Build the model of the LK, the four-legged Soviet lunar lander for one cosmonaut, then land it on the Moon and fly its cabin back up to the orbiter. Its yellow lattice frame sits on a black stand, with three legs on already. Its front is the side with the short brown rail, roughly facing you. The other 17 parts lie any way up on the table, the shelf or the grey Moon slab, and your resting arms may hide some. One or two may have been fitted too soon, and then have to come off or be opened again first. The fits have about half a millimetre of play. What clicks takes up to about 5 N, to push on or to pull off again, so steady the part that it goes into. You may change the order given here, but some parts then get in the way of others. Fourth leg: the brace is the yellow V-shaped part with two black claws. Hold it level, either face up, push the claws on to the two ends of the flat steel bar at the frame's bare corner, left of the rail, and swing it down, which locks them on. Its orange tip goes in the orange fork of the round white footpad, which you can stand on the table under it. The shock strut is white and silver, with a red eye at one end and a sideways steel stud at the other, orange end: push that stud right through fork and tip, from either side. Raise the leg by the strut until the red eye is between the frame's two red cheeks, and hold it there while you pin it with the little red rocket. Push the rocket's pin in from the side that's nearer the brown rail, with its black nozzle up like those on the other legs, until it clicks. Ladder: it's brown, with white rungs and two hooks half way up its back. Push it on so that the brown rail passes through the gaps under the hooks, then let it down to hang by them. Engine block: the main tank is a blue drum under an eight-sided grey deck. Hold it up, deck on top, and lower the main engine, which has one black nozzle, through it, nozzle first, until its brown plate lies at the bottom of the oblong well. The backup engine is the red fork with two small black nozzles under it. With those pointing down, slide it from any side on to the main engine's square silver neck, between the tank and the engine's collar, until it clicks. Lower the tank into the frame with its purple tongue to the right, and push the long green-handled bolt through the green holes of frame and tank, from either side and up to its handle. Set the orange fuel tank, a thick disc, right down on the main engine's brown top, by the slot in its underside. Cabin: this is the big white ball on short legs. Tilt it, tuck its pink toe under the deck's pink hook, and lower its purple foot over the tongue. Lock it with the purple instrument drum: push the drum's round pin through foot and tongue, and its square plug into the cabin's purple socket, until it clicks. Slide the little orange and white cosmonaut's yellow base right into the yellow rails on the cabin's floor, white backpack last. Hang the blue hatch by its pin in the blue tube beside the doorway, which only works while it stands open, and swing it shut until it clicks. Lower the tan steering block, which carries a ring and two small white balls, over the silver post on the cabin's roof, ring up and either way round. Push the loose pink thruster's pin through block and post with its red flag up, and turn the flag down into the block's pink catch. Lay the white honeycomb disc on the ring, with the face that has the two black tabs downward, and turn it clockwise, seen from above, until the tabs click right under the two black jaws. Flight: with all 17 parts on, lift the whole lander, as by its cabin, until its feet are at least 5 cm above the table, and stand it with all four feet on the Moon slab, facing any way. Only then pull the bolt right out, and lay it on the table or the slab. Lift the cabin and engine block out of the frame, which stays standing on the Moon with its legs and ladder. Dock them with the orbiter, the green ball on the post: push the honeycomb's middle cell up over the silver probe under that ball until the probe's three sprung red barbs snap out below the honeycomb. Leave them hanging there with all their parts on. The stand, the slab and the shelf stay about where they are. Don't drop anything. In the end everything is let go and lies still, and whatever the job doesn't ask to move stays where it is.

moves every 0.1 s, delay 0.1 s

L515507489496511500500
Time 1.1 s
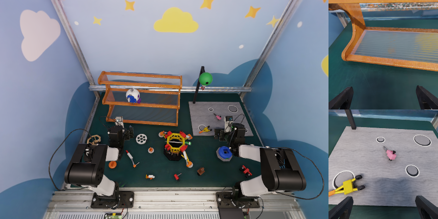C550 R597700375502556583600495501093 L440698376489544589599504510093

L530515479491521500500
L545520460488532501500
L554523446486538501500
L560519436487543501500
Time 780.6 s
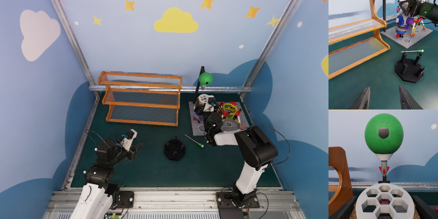C550 R564659401500486599600501501078 L474669337559534573578500437044

hold
hold
hold
hold
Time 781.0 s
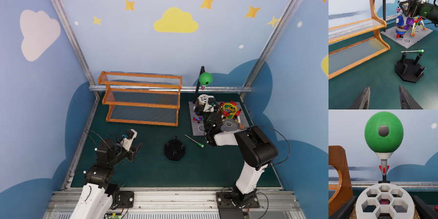C550 R564659401499487599600501501078 L474669337559534573578500437044

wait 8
R500501503
R500503505
R500504507501500501490
R500506509
R500503509
R499499509
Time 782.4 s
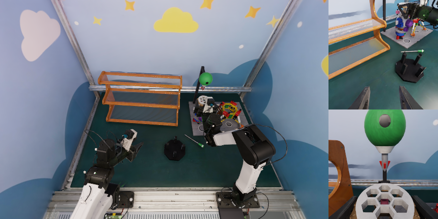C550 R564663401499489599600500501078 L474669337559534573578500437044

R499495510503500502490
R500493511504500502490
R500492509504500502490
R501492507503500502490
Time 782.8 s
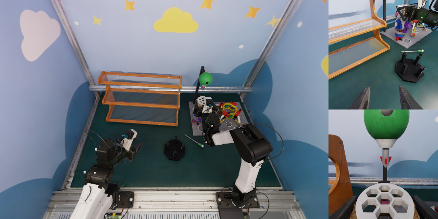C550 R563664403499488599600500501078 L474669337559534573578500437044

R502492506503500502490
R502492506
R502492506
R502493506
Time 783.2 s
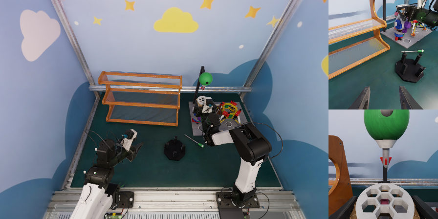C550 R563664403499488599600500501078 L474669337559534573578500437044

R502493506
R502493506
R502492506
R502492506
R502493505
R502494504
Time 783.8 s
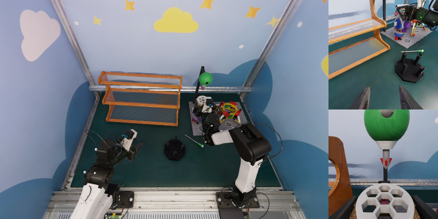C550 R563664403499487599600501501078 L474669337559534573578500437044

R502495504
R502495504
R502495504
R502495504
R502495504
R502495504
R502496503
R501498501
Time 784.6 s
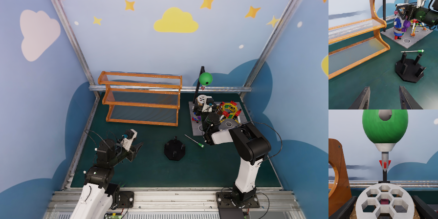C550 R564663404500486599600501500078 L474669337559534573578500437044

hold
hold
hold
hold
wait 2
